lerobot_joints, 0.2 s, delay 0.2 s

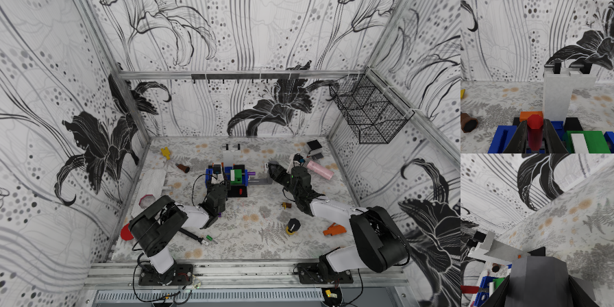R joints 22 84 35 29 -1 47, 393 -147 162, 87 36 -33, 3 -72 -69, 57. L joints -44 97 34 56 -44 -6, 377 108 177, 100 1 -6, 1 -100 0, 16. Camera -129 58 895, 64 0 -77, -1 -100 -1
{"right_j1.pos": 21.8, "right_j2.pos": 83.8, "right_j3.pos": 35.1, "right_j4.pos": 28.6, "right_j5.pos": -0.6, "right_j6.pos": 47.5, "right_grip.pos": 60, "left_j1.pos": -44.2, "left_j2.pos": 97.2, "left_j3.pos": 33.9, "left_j4.pos": 56.0, "left_j5.pos": -44.5, "left_j6.pos": -6.2, "left_grip.pos": 17}

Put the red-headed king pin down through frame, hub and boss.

{"right_j1.pos": 21.9, "right_j2.pos": 83.8, "right_j3.pos": 35.2, "right_j4.pos": 28.5, "right_j5.pos": -0.5, "right_j6.pos": 47.5, "right_grip.pos": 16, "left_j1.pos": -44.1, "left_j2.pos": 98.0, "left_j3.pos": 33.9, "left_j4.pos": 56.1, "left_j5.pos": -44.4, "left_j6.pos": -6.6, "left_grip.pos": 0}
